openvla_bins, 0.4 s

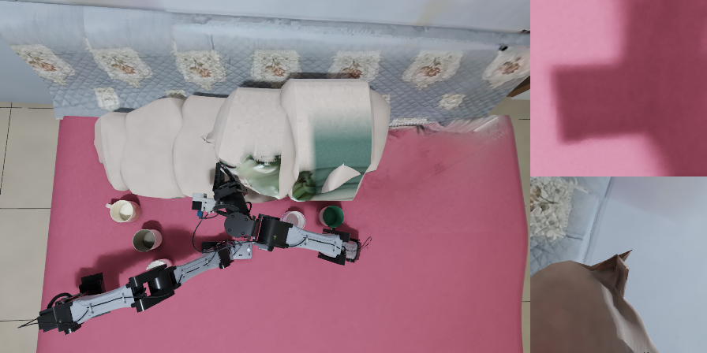R -118 -26 790, -35 -91 20, -24 -12 -96, 24. L -582 405 1038, -17 7 98, -22 -98 3, 92. Camera 1220, 9 -15 -98

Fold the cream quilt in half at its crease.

98 140 147 128 126 113 0 128 128 128 128 128 128 255
